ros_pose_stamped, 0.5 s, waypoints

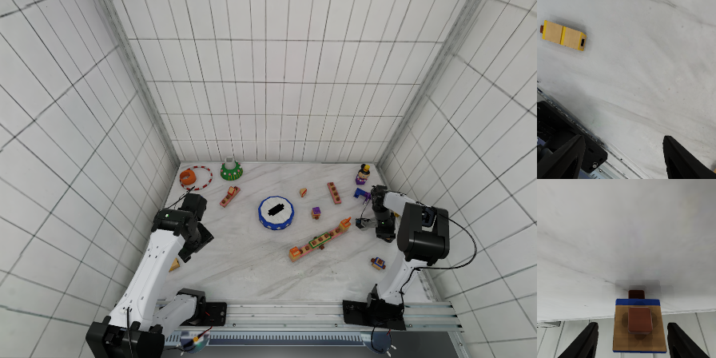R 291 -453 38, -16 -47 -87, 94 -34 1, 56. L 169 301 189, 17 11 -98, 72 -69 4, 62. Camera -129 61 893, 65 0 -76, 0 -100 0
right_pose: {position: {x: 0.2913, y: -0.4528, z: 0.0376}, orientation: {x: 0.791, y: 0.554, z: -0.210, w: 0.152}}
right_gripper: {position: 0.0561}
left_pose: {position: {x: 0.1691, y: 0.3005, z: 0.1893}, orientation: {x: -0.914, y: -0.392, z: -0.098, w: 0.018}}
left_gripper: {position: 0.0621}

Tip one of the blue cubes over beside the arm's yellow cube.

right_pose: {position: {x: 0.2939, y: -0.4530, z: 0.0284}, orientation: {x: 0.794, y: 0.551, z: -0.212, w: 0.146}}
right_gripper: {position: 0.0558}
left_pose: {position: {x: 0.1690, y: 0.3007, z: 0.1886}, orientation: {x: -0.916, y: -0.389, z: -0.100, w: 0.015}}
left_gripper: {position: 0.0626}
